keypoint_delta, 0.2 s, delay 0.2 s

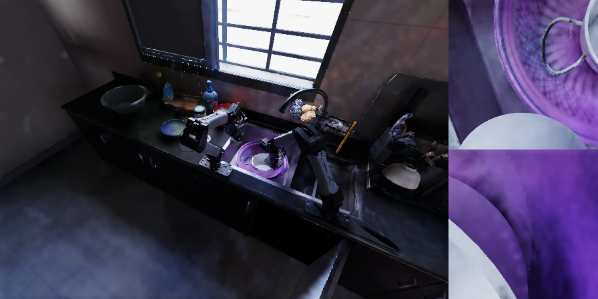R 321 964 737, 21 98 3, 67 -12 -73, 7. L 72 776 841, 31 91 27, 66 0 -75, 66. Camera 1068, 0 73 69, 100 1 0

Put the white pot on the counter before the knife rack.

R488400491489497518480504529 L500500500496500504505500495
